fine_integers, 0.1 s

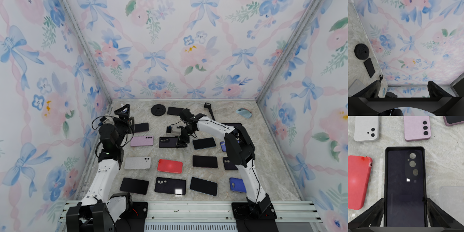R 360 62 46, -6 51 -86, 100 1 -7, 76. L 374 295 301, 98 -21 0, 0 0 100, 91. Camera -117 75 885, 63 0 -78, 0 -100 0
36022,6172,4578,-19048,-18773,-4544,7619,37363,29535,30081,13004,10506,10523,9128

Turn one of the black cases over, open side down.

35064,4762,10579,-19256,-14116,-5118,3583,36785,27895,29366,13280,9999,10001,9220
